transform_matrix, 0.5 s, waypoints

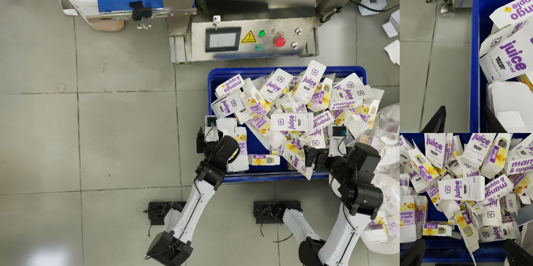R 270 -255 301, 47 3 -88, 4 -100 -1, 95. L 330 93 130, 65 6 -76, 8 -100 -1, 46. Camera 295 210 1191, 2 -8 -100, 1 -100 8
right matrix: 0.884 0.040 0.466 0.270 0.031 -0.999 0.027 -0.255 0.466 -0.009 -0.885 0.301; gripper: 0.095
left matrix: 0.754 0.082 0.652 0.330 0.053 -0.997 0.065 0.093 0.655 -0.015 -0.756 0.130; gripper: 0.046

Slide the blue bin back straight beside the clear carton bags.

right matrix: 0.884 0.040 0.465 0.270 0.031 -0.999 0.027 -0.255 0.466 -0.009 -0.885 0.301
left matrix: 0.749 0.075 0.658 0.309 0.055 -0.997 0.052 0.090 0.660 -0.002 -0.751 0.216; gripper: 0.060
